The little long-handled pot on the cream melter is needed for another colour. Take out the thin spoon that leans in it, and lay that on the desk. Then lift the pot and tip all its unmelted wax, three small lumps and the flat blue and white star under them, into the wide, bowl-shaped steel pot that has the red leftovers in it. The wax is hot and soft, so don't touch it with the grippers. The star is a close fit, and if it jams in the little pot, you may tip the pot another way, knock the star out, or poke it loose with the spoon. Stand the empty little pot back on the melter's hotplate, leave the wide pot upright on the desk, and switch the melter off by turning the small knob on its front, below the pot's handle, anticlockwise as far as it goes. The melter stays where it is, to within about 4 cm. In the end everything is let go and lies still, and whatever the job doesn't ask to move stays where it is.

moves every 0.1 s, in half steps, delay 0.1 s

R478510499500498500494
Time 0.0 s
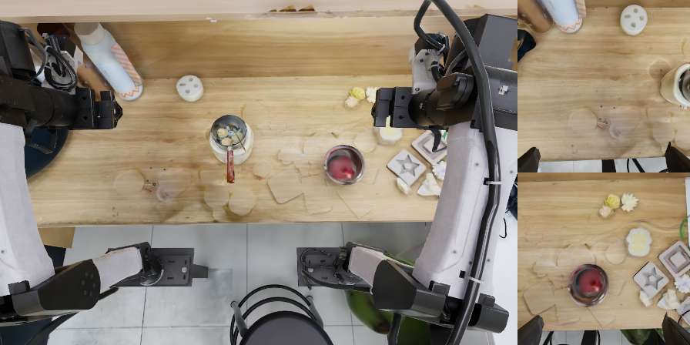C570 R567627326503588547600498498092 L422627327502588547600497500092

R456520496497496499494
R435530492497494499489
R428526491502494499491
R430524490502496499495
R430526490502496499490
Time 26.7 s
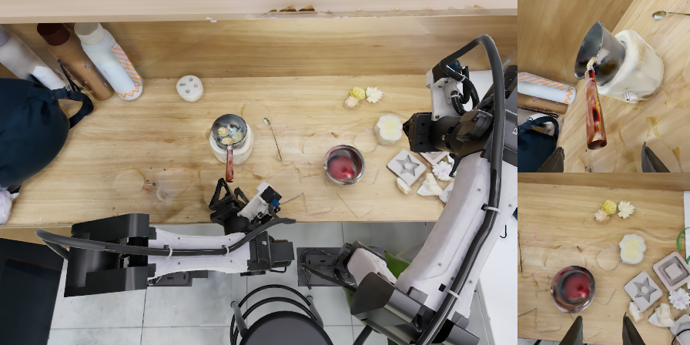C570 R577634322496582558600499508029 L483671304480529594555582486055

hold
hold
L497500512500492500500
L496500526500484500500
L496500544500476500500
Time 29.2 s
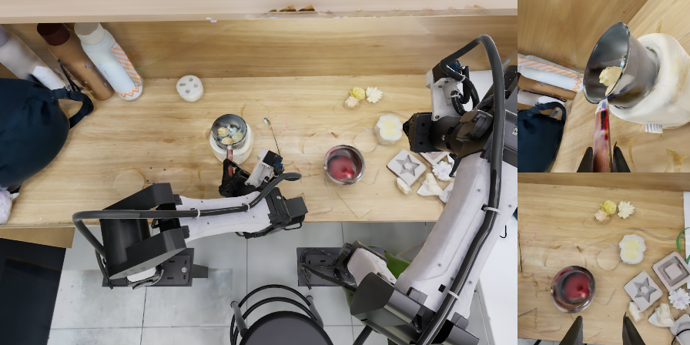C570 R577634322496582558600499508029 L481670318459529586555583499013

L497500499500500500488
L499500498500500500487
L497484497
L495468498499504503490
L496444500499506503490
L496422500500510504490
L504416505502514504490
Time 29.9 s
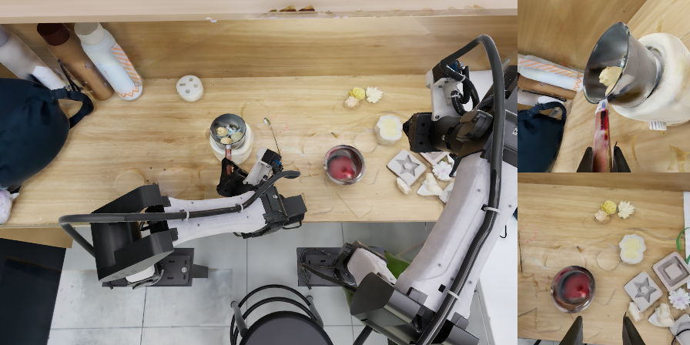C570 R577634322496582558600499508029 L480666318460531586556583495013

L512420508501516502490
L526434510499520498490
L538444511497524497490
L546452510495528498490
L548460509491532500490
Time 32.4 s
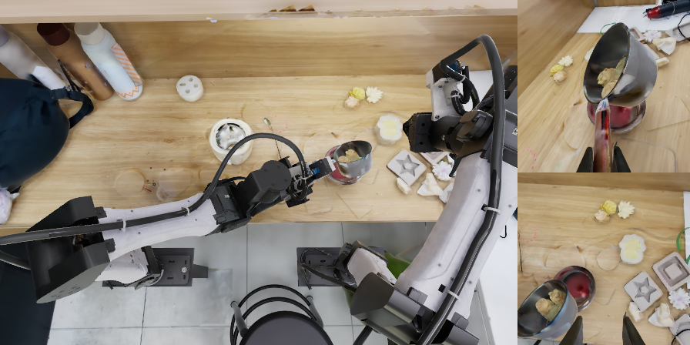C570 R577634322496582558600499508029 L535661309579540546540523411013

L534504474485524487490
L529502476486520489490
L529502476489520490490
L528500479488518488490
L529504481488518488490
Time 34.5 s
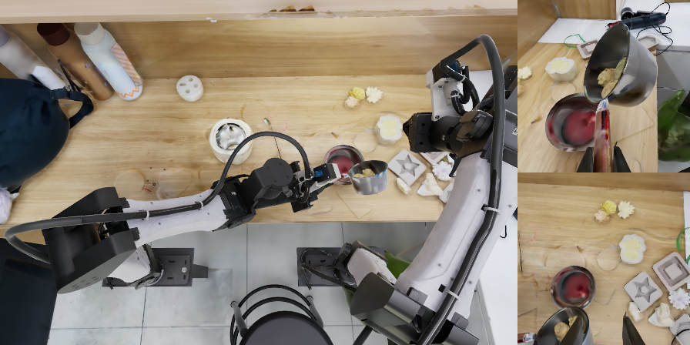C570 R577634322496582558600499508029 L542664304589537528526511404013

L501494502
hold
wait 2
L502504499489502494490
L504510498479504488490
L504524498466506483490
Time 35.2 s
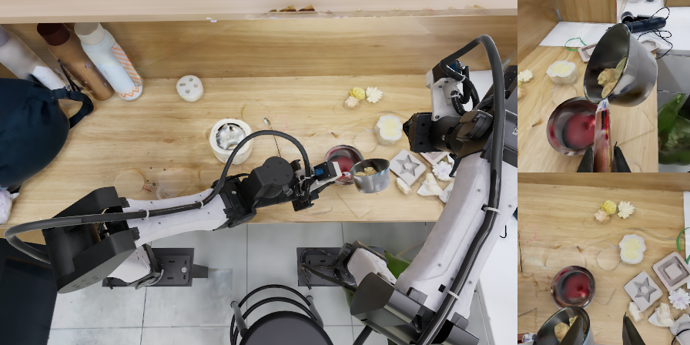C570 R577634322496582558600499508029 L543661305590532528527508404013

L498546496455508483490
L492566493448510486490
L483580488444512488490
L482584484440514490490
L481582482439516490490
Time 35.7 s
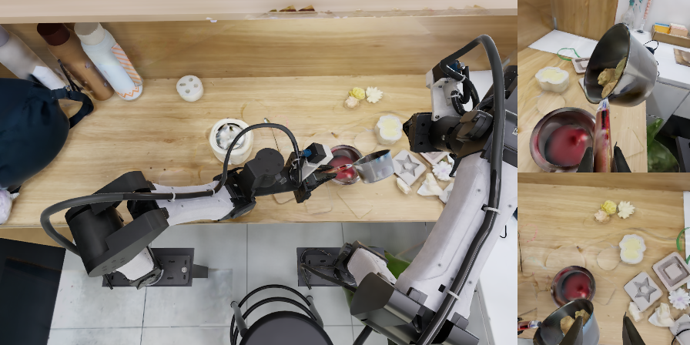C570 R577634322496582558600499508029 L544666309596521519523480405013

L479576483438518493490
L479568483438518493490
L479558483438516493490
L479550483438516493490
L479544483438514493490
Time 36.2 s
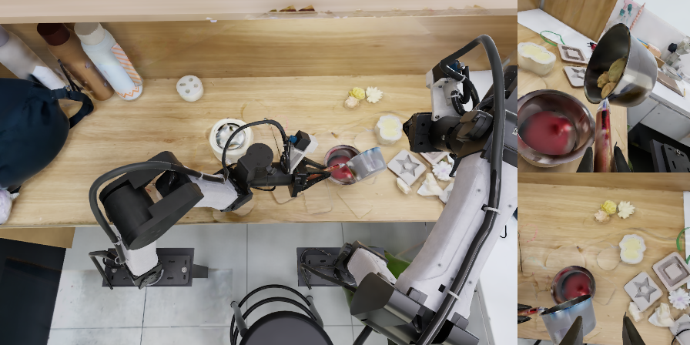C570 R577634322496582558600499508029 L542673311599513507513448415013

L483538486437514491490
L485534487435512492490
L486534489436510494490
L489528490437508496490
L492522493437506498490
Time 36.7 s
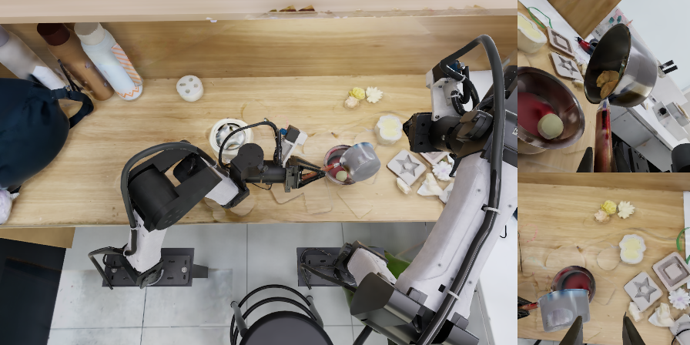C570 R577634322496582558600499508029 L540675312600503500502422437013

L493516494436504500490
L492512497437502502490
L492512497440500503490
L492512497442498507490
L494514496450498507490
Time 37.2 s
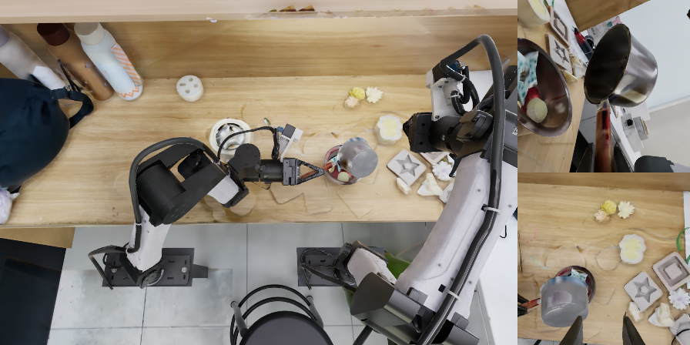C570 R577634322496582558600499508029 L540675313600501498500405468013

L494512496459498506490
L494508496473498503490
L494510496484498503490
L494510496491498504490
L494510496495498504490
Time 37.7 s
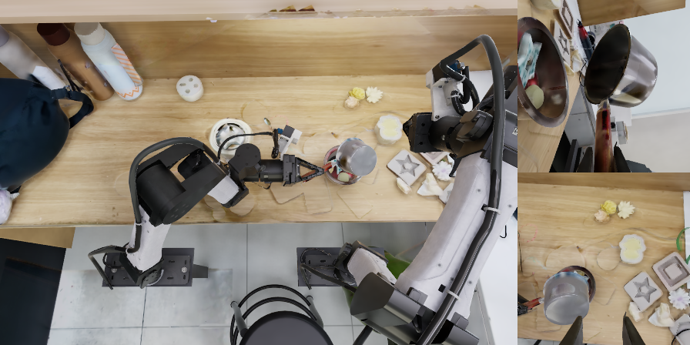C570 R577634322496582558600499508029 L540675312600501498501401484013

L494510496
L494510496
L494510496
L493510494
L495508494
L496502495
hold
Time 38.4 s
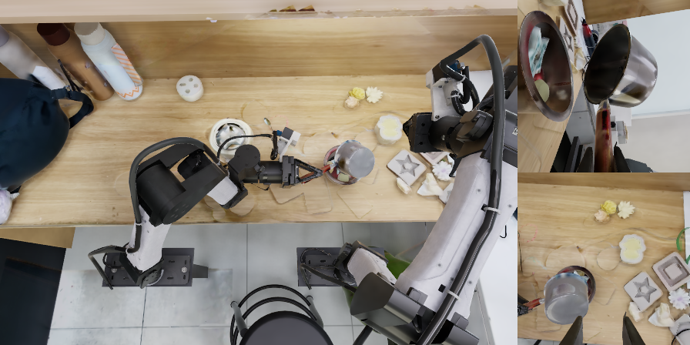C570 R577634322496582558600499508029 L539677312600503498503401487013

L500494500
L500492500
L500492500
L502494499
hold
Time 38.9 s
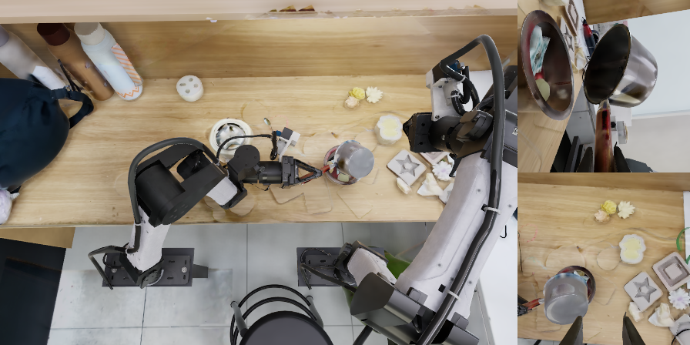C570 R577634322496582558600499508029 L539676312600503499503401486013

hold
hold
L500494500511502506490
L499488498524504509490
L502470495538506511490
L504458494550510513490
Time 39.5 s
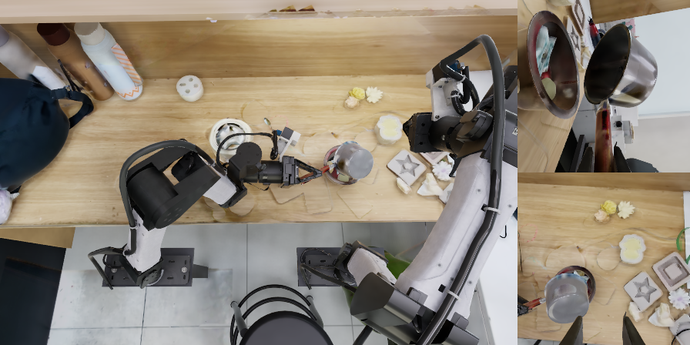C570 R577634322496582558600499508029 L538677312599511498511402481013

L508456494556512512490
L513450494561512510490
L515446500563512509490
L514444498563514509490
L512436501565514508490
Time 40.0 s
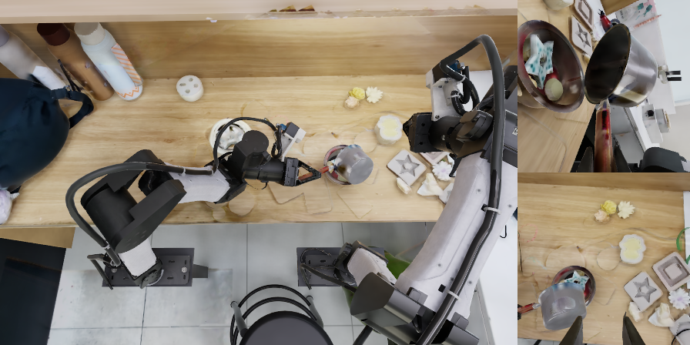C570 R577634322496582558600499508029 L537673310596528497524414455013

L505430502565514508490
L502424504565514508490
L498422505566516505490
L490426511566516505490
L481430515564516506490
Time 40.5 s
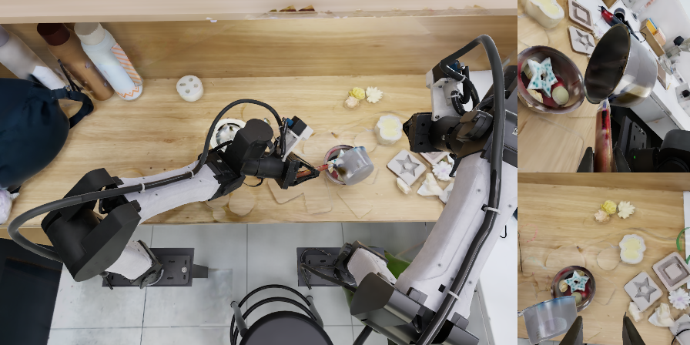C570 R577634322496582558600499508029 L533664309592540501528438427013

L465434520562516507490
L453432523563516504490
L441434533561514503490
L437440535556514503490
L450450529547514503490
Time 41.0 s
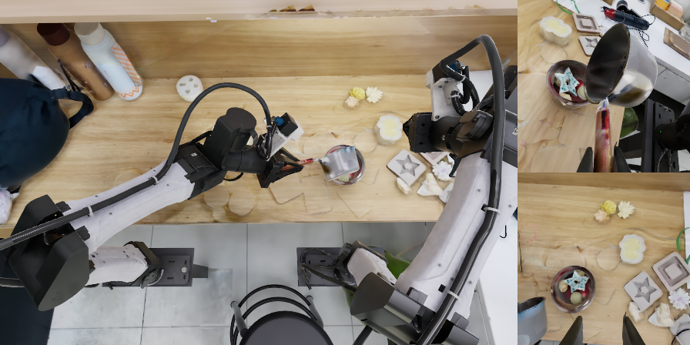C570 R577634322496582558600499508029 L520656311588547509527468409013

L451456529545516502490
L445458529545518502490
L452460524539516500490
L452460524541518499490
L446466522542520501490
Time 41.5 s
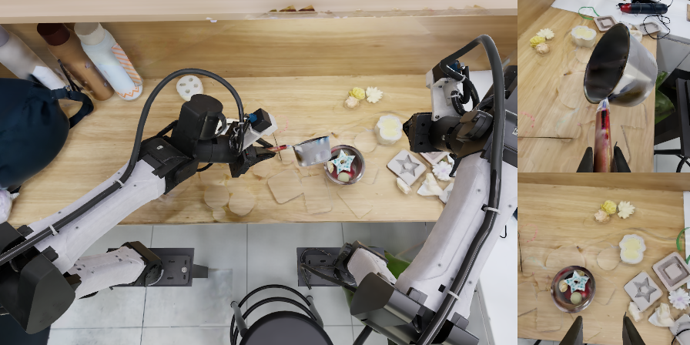C570 R577634322496582558600499508029 L506652318585549519525494403013

L452474520536520501490
L450478520538520501490
L446482520538522501490
L451484518533520500490
L449488519536522501490
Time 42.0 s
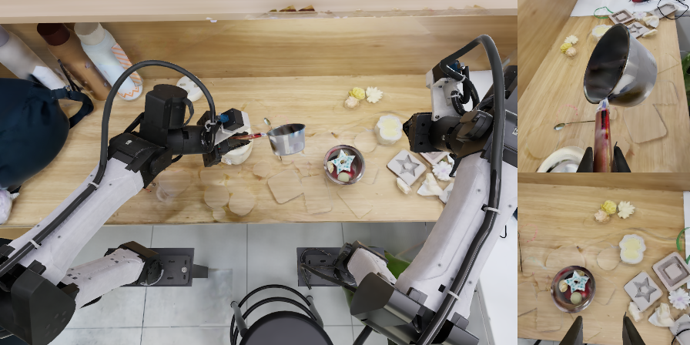C570 R577634322496582558600499508029 L492650325583549528521519404013

L446490520536522501490
L451490518533520500490
L451490518535522500490
L447490519537522499490
L455490518531520497490
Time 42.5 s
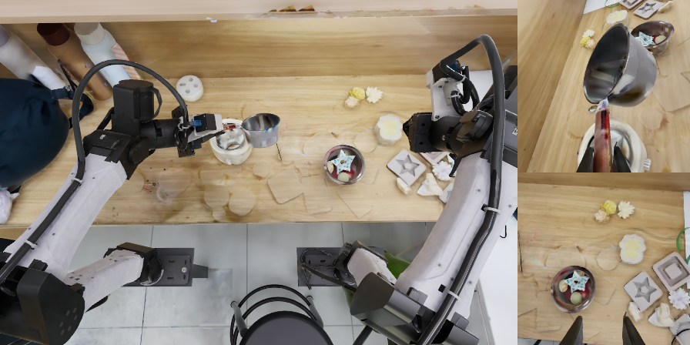C570 R577634322496582558600499508029 L477650331581547535515542410013

L458494519536522497490
L455500522538524496490
L452508526540522497490
L458512523543522498490
L469516518544524495490
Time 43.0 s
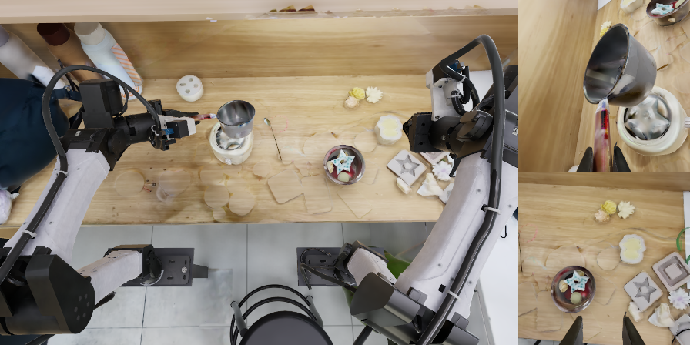C570 R577634322496582558600499508029 L464649338580541544507567426013

L475524513541524494490
L485534507532522492490
L494540501523518492490
L502548495508516490490
L505556491500514489490
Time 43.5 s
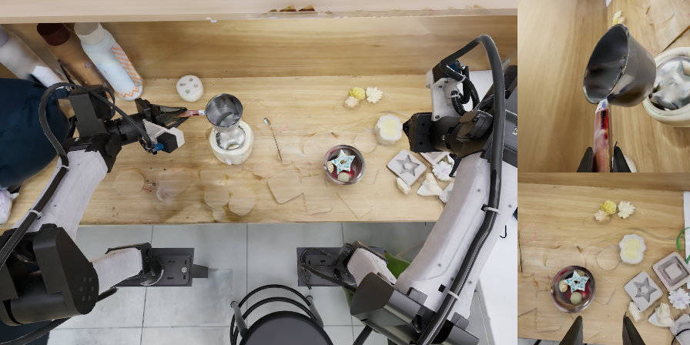C570 R577634322496582558600499508029 L459654341582531549499585447013

L507558490492512488490
L507558490490510487490
L507540492490508487490
L508538490488508488490
L507534490488508488490
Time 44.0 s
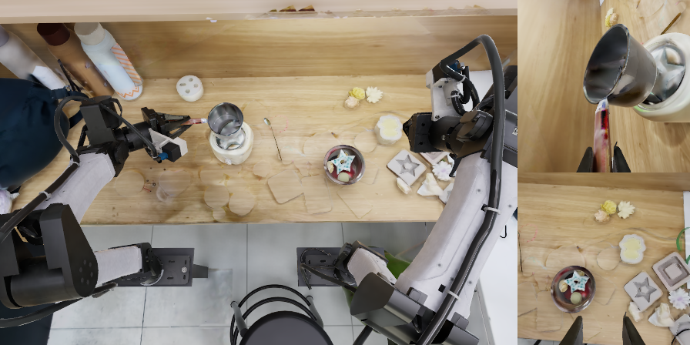C570 R577634322496582558600499508029 L459662342582531548498586449013

L507534490488508488490
L507532490488508488490
L507530490490506487490
L507530490490506487490
L508530490487506486490
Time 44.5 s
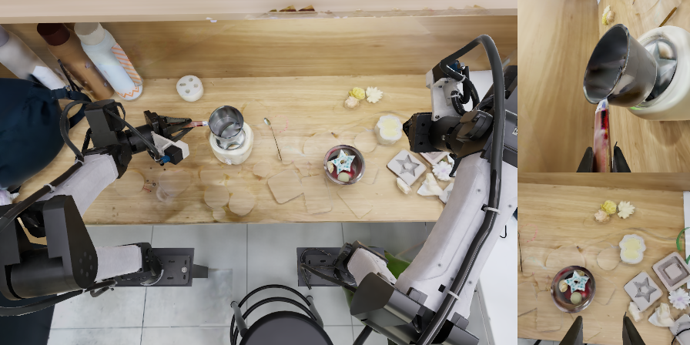C570 R577634322496582558600499508029 L459666342582530548497587450013

L508530490484506485490
L508530490483506486490
L508528488483506486490
L508522488485506487490
L508522488483506488490
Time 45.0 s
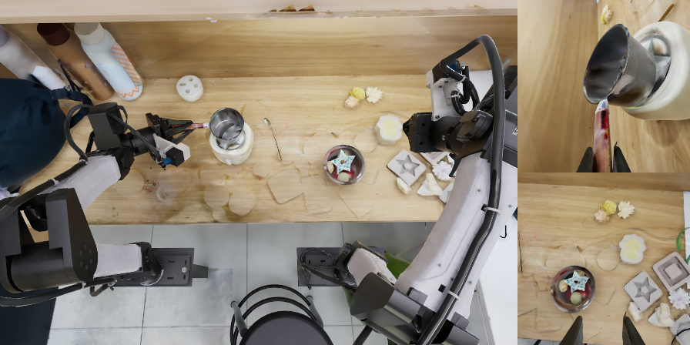C570 R577634322496582558600499508029 L459668342583530548497587451013

L508522488483506488490
L508520488483506488490
L508522488483506488490
L505518491487504491490
L503512492490502493490
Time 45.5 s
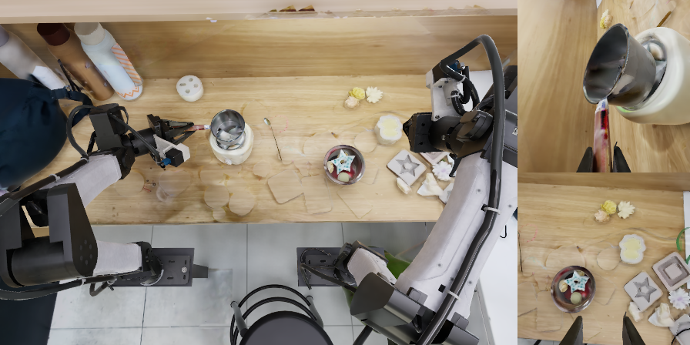C570 R577634322496582558600499508029 L459670341585528545500585447013

L502508495494502496490
L501506497
L499504498
hold
hold
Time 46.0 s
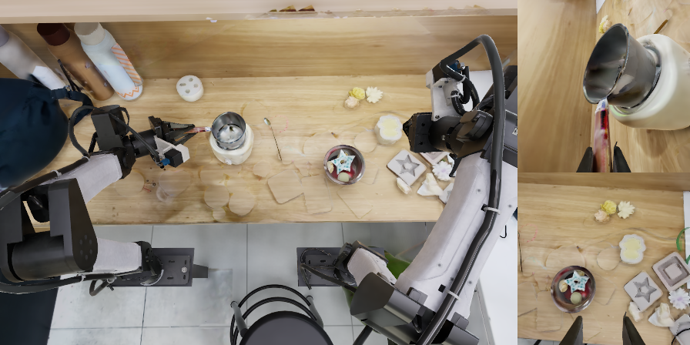C570 R577634322496582558600499508029 L460670340586528543501583445013

L500502500501500502540
L498502501501500502540
L499500503501498502540
L499498503503498501519
L499498503503498501511
L499498503
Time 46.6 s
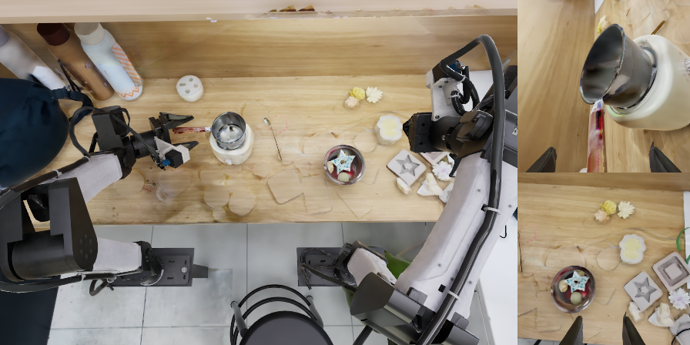C570 R577634322496582558600499508029 L460671340586528543501583444069

L499496503
L499498503
hold
L496490491490490498500
L495482478481482497500
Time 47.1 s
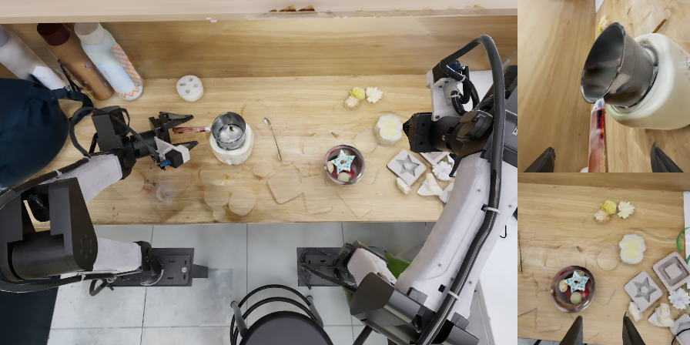C570 R577634322496582558600499508029 L460671340585528544502582443069

L497464469473474494500
L500458465470468492500
R478512505501506508500 L504462474465464490496
R456522509503510516500 L505470482460460489500
R433538508504514524506 L507480492460462489494
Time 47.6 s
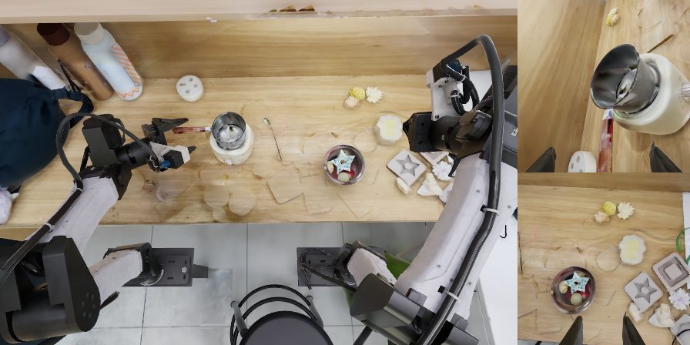C570 R574635323496580560600501507029 L460663333578533554516572433066

R425550508502516530506 L505484498464462488500
R430552505501516530500 L503490501467466491500
R432552504501518530505 L502488499469466490495
R428554506501518530505 L503484501472466491495
R429554503500518529500 L502474504477468493500
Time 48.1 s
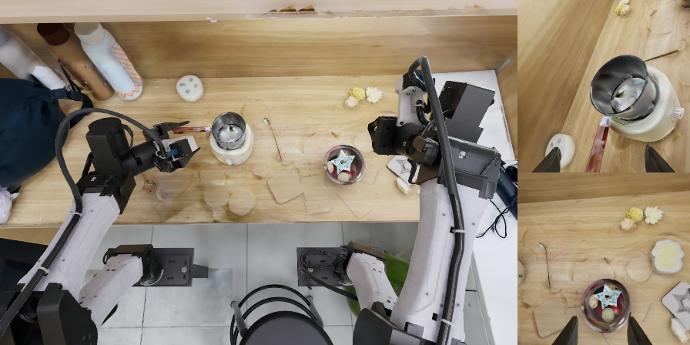C570 R559642326487575565599515503038 L462661331569541560534555424058

R431556503500518529505 L501470508477468493495
R432558504500520529505 L503462512480468494495
R435556503500520529500 L504458514483468492500
R436558498498520529500 L505460515483466492492
R434560495498520529500 L505464515481466491492
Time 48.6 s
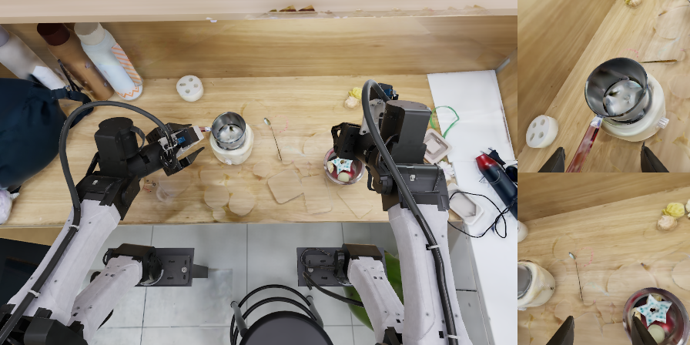C570 R543650327477567571595531500042 L465659329560549563549539422050

R442556493498520525500 L506466517483468492500
R444556488498522525500 L506468519483468492492
R443554486500522524500 L508472518481466491492
R451550485499522522500 L508476518481468493500
R453552484499522522500 L508476518481468491491
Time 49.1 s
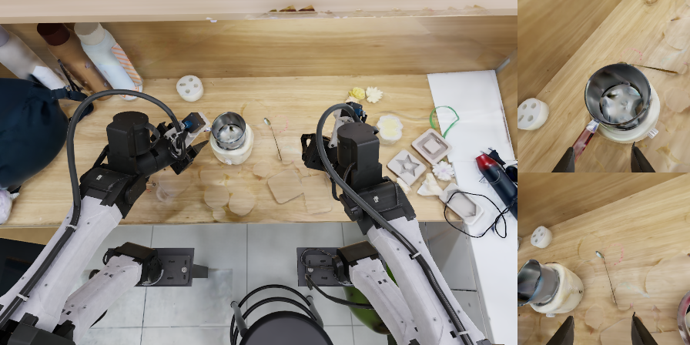C570 R527658325470560574589546498042 L468657330551557564563525427039

R450552485502522523500 L509474520481466491491
R456552485500522520500 L508474518483468492500
R457554482498522521500 L511474519481468493492
R453556484501522522500 L511474519481468491492
R456556485499520518500 L513474518483470492500
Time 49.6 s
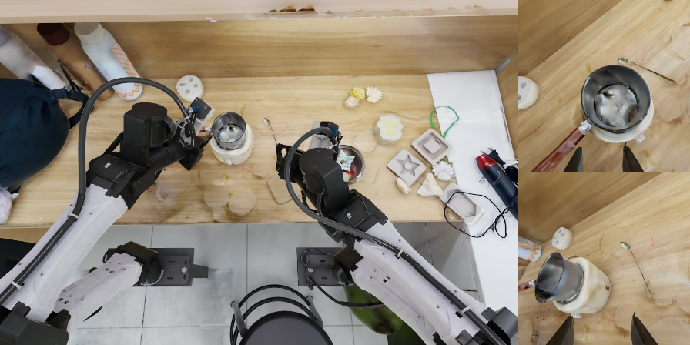C570 R512664322464550579579561498042 L470657331543566562576511436024

R458562484498522516500 L512478517482470490493
R455560483499522518500 L513480518482468490493
R461560482500520515500 L513480518483470492500
R463560482500520515500 L513482518483470492494
R459560481502518514500 L513482518483470492495
